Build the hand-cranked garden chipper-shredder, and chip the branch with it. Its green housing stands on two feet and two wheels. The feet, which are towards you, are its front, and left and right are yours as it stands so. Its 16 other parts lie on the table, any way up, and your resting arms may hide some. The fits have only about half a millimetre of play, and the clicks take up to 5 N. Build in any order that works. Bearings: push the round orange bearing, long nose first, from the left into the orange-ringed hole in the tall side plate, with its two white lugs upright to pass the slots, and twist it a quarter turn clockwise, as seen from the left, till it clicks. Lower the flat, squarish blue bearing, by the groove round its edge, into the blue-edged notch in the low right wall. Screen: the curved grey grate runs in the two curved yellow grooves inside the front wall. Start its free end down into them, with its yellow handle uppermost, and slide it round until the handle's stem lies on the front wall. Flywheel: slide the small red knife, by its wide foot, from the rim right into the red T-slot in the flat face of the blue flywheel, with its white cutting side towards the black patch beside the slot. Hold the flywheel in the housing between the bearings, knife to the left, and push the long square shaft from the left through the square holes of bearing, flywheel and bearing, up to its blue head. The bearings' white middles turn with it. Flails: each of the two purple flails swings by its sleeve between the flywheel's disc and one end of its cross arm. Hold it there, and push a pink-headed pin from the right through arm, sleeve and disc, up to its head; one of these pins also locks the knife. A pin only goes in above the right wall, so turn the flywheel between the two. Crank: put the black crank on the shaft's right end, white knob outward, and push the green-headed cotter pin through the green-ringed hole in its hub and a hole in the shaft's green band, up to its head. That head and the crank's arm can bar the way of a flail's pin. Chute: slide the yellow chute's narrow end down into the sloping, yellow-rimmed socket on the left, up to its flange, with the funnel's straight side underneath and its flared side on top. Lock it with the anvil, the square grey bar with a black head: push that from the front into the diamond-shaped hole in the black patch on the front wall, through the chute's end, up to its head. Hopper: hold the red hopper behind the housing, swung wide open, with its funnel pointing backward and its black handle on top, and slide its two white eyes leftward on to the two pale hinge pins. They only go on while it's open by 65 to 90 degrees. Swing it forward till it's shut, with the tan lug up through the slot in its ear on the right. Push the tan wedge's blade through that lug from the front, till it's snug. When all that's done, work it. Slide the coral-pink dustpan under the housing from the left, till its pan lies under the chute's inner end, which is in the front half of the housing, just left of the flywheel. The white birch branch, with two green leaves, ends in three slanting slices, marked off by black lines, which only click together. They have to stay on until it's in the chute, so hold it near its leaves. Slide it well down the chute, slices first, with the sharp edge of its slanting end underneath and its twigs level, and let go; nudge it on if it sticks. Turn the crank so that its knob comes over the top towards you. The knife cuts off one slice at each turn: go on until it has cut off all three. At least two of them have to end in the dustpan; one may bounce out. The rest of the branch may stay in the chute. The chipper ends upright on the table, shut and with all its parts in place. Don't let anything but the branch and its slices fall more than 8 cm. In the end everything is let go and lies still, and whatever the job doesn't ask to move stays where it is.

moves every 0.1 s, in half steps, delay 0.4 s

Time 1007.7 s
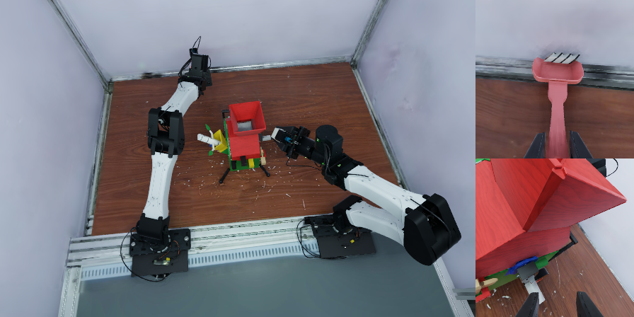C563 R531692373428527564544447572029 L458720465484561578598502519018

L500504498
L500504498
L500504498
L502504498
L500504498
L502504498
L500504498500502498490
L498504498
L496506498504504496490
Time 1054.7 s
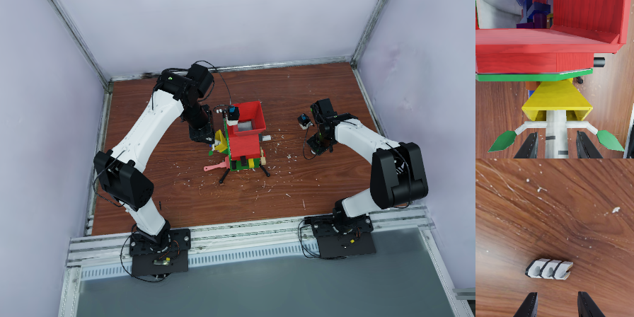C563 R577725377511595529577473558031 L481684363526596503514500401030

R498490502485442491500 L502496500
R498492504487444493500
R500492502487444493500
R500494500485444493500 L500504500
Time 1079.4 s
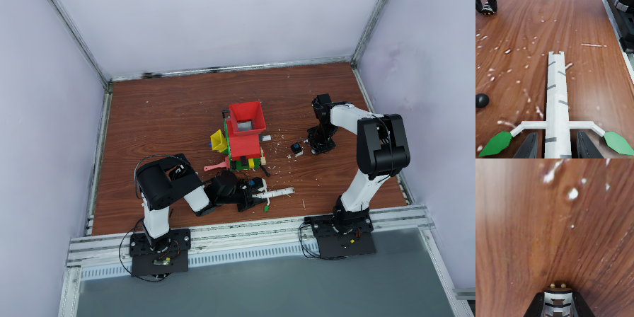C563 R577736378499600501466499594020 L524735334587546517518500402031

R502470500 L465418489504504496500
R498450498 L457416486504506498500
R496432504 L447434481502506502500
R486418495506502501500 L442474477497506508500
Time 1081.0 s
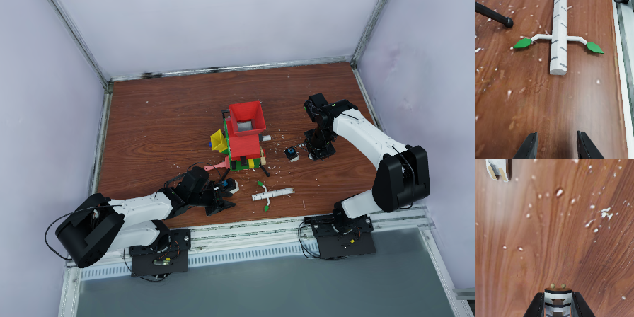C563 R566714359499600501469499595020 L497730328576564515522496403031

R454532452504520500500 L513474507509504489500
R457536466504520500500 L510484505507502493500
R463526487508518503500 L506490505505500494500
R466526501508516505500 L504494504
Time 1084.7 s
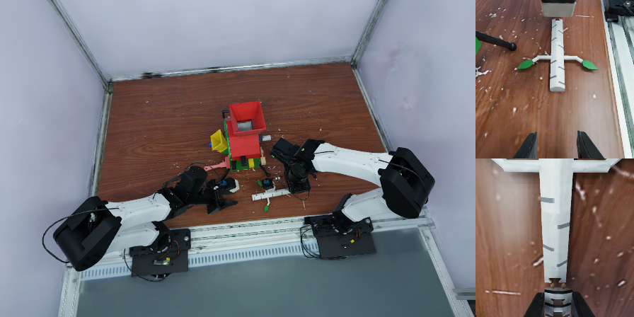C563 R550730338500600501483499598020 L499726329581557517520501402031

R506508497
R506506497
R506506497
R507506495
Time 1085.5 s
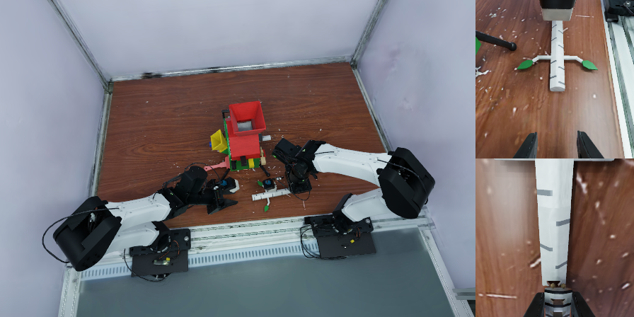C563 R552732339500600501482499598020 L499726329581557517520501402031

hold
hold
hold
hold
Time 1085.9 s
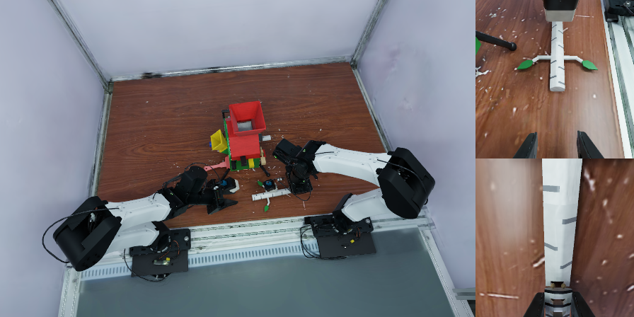C563 R552733338500600500481500598020 L499726329581557517520501402031

R500500502
R502502502
hold
R502502500
R500502500
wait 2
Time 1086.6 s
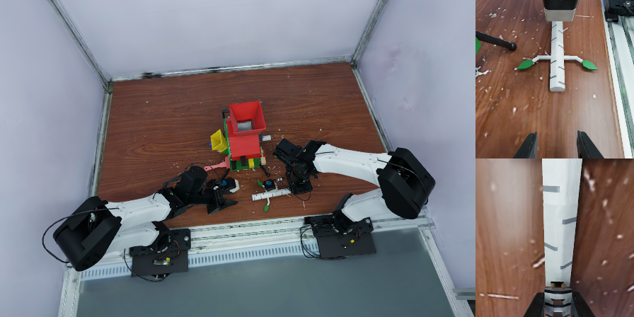C563 R552733338499600500482500598020 L499726329581557517520501402031

hold
hold
hold
hold
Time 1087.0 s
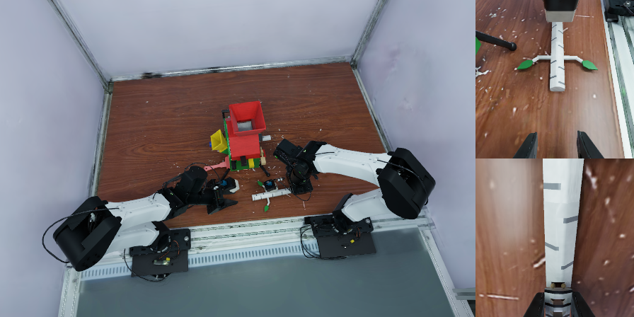C563 R552733338499600500481500598020 L499726329581557517520501402031

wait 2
R500502500
R502502500
R502504500
R504504500
R502504502
R504506502
R504506502
R504508500
R506508501
R506510501
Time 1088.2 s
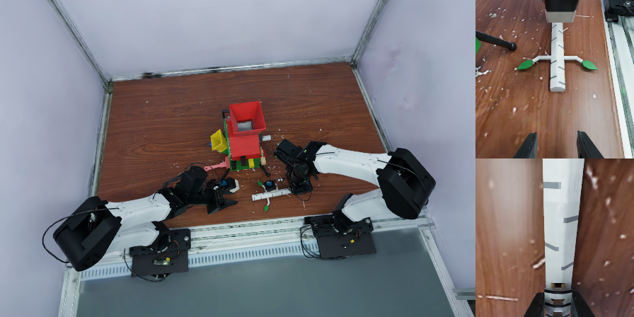C563 R552734338499600500481500598020 L499726329581557517520501402031

R506510501
R506510501
R506510501
R506510501
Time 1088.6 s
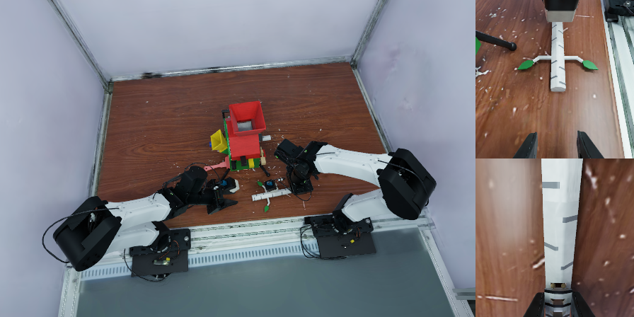C563 R552734338498600500481499598020 L499726329581557517520501402031

R506510501
R506510501
R506510501
R506510501
R506508501
R506510501
R506510503
R506508501
R506508501
R506508501
R506508501
R506510501
R508510503
R508510503503500494500
R510512503503500494500
R510512501501500494500
R510512501501500494500
R512512501501500492500
R512514501501500492500
R514514501501500492500
R514514501501500490500
R514514501501500490500
R514514501501500490500
R514514501501500490500
R514514501501500490500
R514514501501500490500
R514514501501500490500
R514514501501500490500
R514514501501500490500
R514514501501500490500
R514514501501500490500
R514514501501500490500
R514514501501500490500
R514514501501500490500
R514514501501500490500
R514514501501500490500
R516516501501500490500
R516516499501498488500
R518516500501498486500
R518518500501498486500
R520518500501500484500
R522518500501500484500
R524518500502500482500
R524518500502500482500
R524516500502500482500
R524516500502500482500
R524516500502500482500
R524516500502500482500
R524516500501502484500
R524516500501502484500
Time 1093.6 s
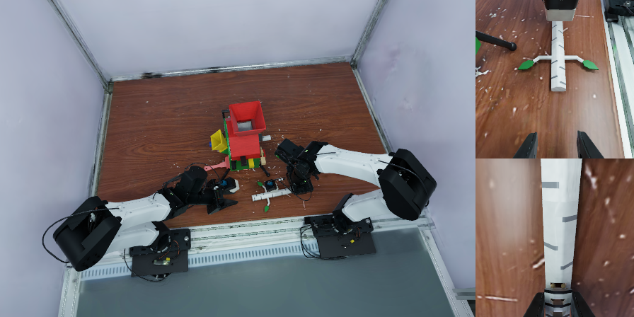C563 R552734338498600500481500598020 L499726329581557517520501402031

R524516500501502484500
R524516500501500484500
R524516500501500484500
R524516500501500484500
R522516500501500484500
R524516500501502484500
R524516500501502484500
R524516500501502484500
R524516500501500484500
R524518500502500482500
R526518500504500482500
R526520500504502482500
R522516498501502484500
R512508497501500490500
R512510497501502490500
R512510497501502490500
R512510497499502492500
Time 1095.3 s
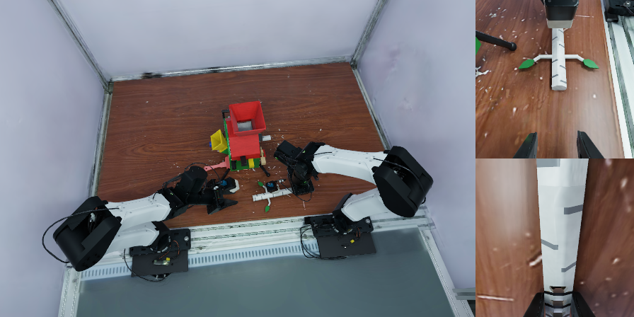C563 R555736339504600501481500598020 L499726329581557517520501402031

R512510497499502492500
R512510497499502492500
R510510497499500492500
R510510497499500492500
R511510495499500492500
R510510497499502492500
R510510497499502492500
R510510497499502492500
R510510497499500492500
R510510497499500492500
R510510497499500492500
R510510497499502492500
R510510497499502492500
R510510497499502492500
R511510495499500492500
R510508497501502492500
R508508499501502494500
R508506501
R506506501500502498500
R504504500
R500502502500500500500
R502502502500502500514
hold
R502502502500500498496
R500498502500500498487
R500498502500500498492
hold
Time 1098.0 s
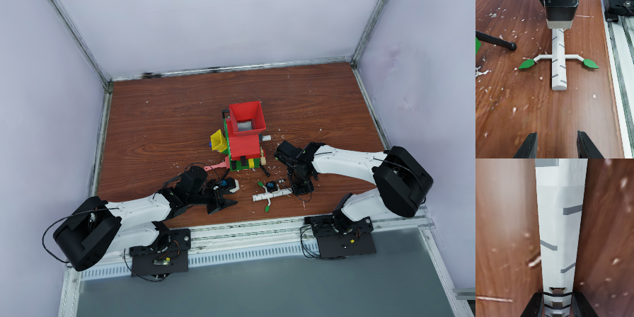C563 R555736339503600501481499598032 L499726329581557517520501402031

hold
hold
R498496502
R498496502
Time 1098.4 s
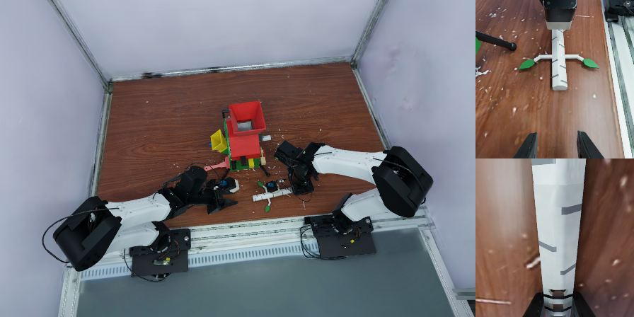C563 R555736339504600501481499598020 L499726329581557517520501402031

R498496502
hold
hold
R498500500500500500509
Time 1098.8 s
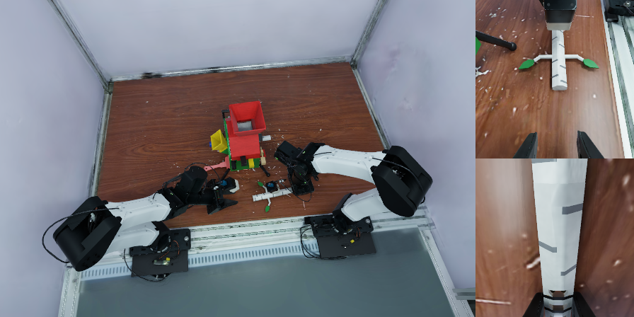C563 R555736339504600501481500598020 L499726329581557517520501402031

R500500500500500500509
R500500500500500500506
hold
hold
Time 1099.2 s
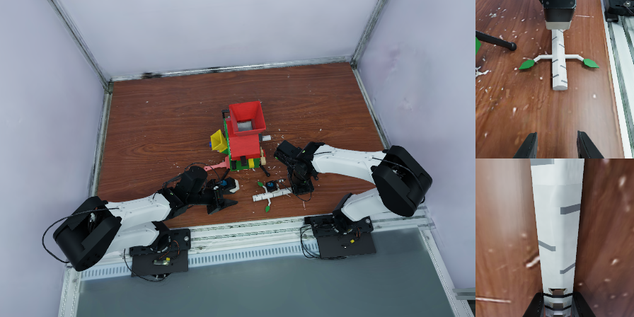C563 R555736339504600501481500598023 L499726329581557517520501402031

hold
R500500500500500500505
R500500500500500500505
hold
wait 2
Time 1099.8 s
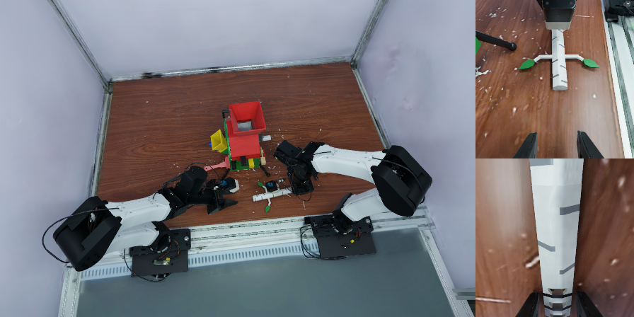C563 R555736339504600501481500598030 L499726329581557517520501402031

hold
R500488500
R500476500
R500466500
R502460498
R504470496
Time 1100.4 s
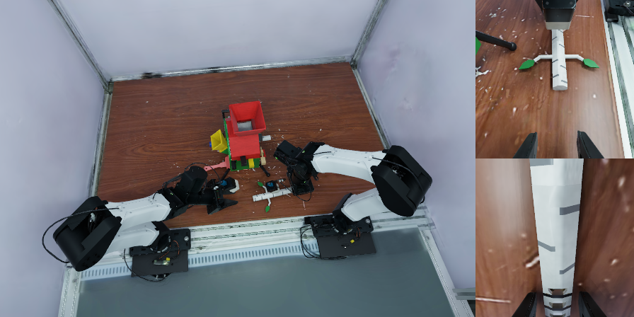C563 R555736339504600501481500598033 L499726329581557517520501402031

R507482495
R507494495
R504496496
R502496498
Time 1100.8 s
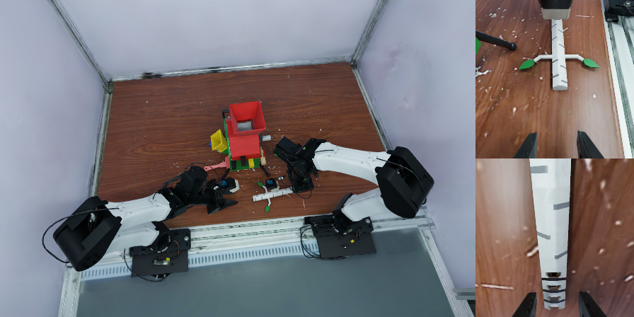C563 R554731340503600502481499598033 L499726329581557517520501402031

hold
hold
hold
hold
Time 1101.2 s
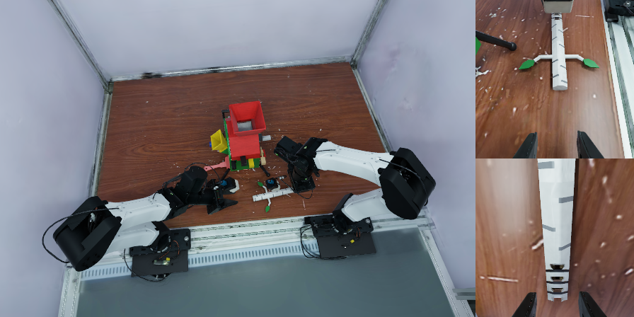C563 R555730339505600501481500598033 L499726329581557517520501402031

hold
hold
R500480500
R500460500
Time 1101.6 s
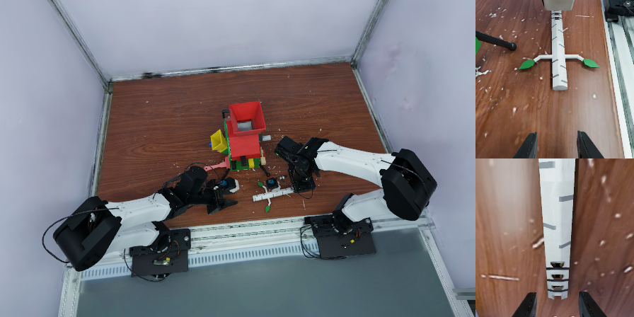C563 R555730339504600501481500598033 L499726329581557517520501402031

R498444504499500512500
R498440504496500522500
R503444512493500532500
R499446516488498541500
R491450531486494547500 L522480502500500498500
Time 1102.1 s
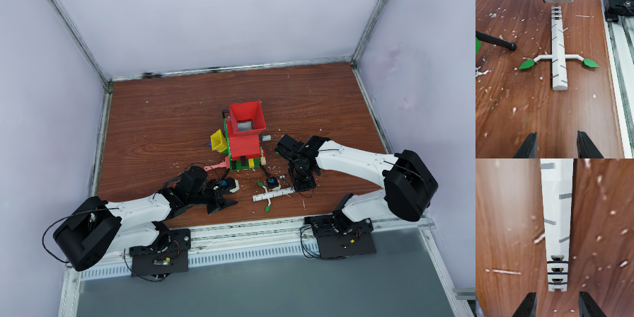C563 R554725340502600503481498598033 L499726329581557517520501402031

R484454541485490551500 L544462504501500494500
R477462552487488553505 L561458510501498490500
R475470558489486555505 L567464516503494488500
R470478566491486559500 L556488519503490488500
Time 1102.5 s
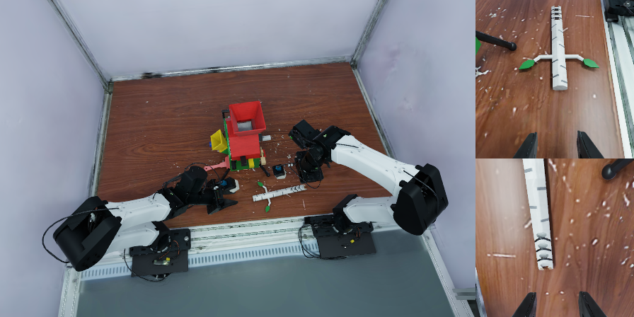C563 R556717344489599502487496599033 L499726329581557516520500402031

R467478573492486562500 L552496523505490486500
R463480579494488562500 L548496526505490484500
R460482585496488562500 L544494526507490485500
R456486582498492564500 L540490524509492485500
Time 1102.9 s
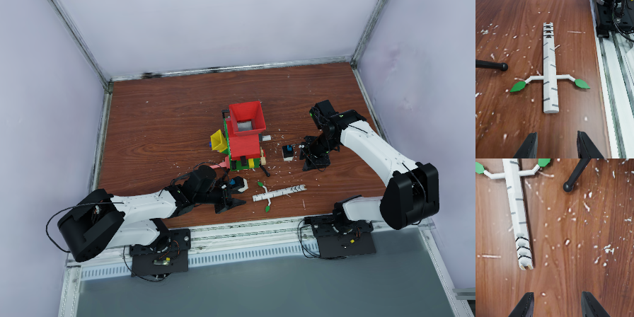C563 R557712355464593496490500599037 L508723327582555513517499401031

R455488580498494564500 L536490523509494485500
R451490572498496564505 L532490521509494485500
R447492570498498564505 L530492519507494487500
R438494559496498564500 L531490517507494487500
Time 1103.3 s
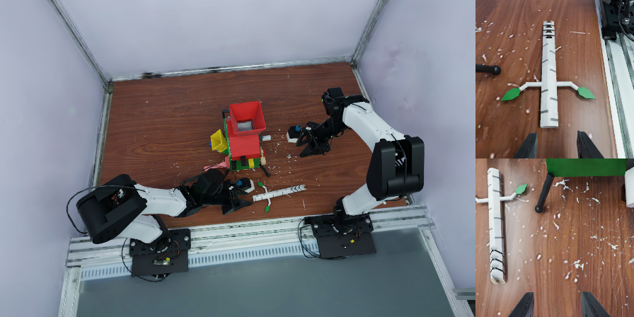C563 R554711368442581491488503599037 L513727329583554515519498402031

R433498550496500564500 L529492517507496489500
R447494533497500550500 L525490516507496489500
R450492522498502544500 L525490516507496489500
R449492513498500540500 L525490514505496490500
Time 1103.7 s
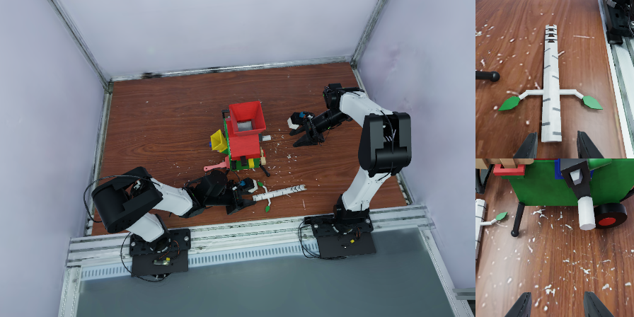C563 R548713378423563487486503599041 L516729330584552517520499402031

R447498507496500540500 L523492512505496490500
R458506500491502531500 L521490512505496492500
R466508499490502523500 L517490512505496492500
R470506499492502517500 L517492512505496494500
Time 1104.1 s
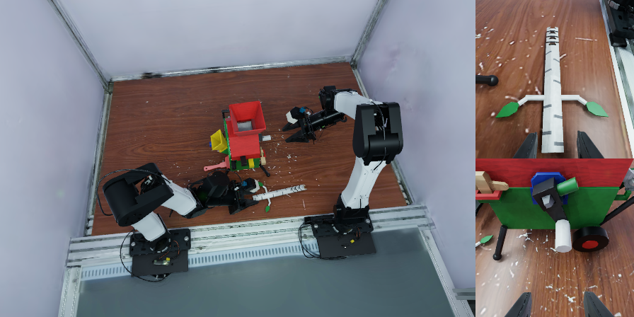C563 R542713383414549488487500599041 L517730331585550517521499402031

R472506497493502515500 L517494512505496494500
R476508494491502513500 L515494511503496494500
R482504496491502511500 L515496511503496494500
R488500497493500509500 L517496512503496494500
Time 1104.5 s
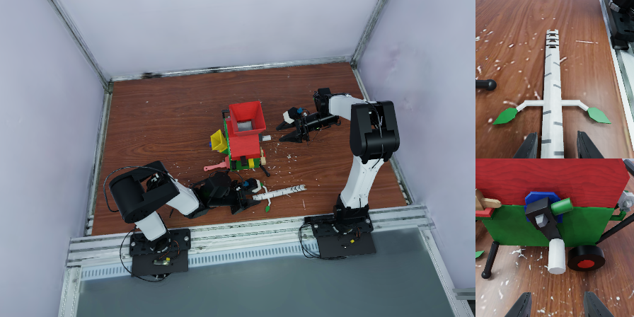C563 R536713384409539488486497599041 L519730331585549518521499402031

R490498495493500509500 L519498512504498496500
R491500493491500509500 L519498510504498496500
R491500493491500509500 L517496510504498496500
R493502493493500507500 L511496507504498496500
